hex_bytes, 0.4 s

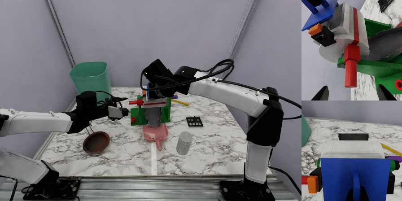R 37 361 512, -14 60 79, 99 3 15, 6. L -121 442 494, 78 21 58, 7 90 -42, 61. Camera 636, 1 64 77, 100 -1 0

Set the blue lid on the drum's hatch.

80180180C80C802802FFF8008008008008008005D4
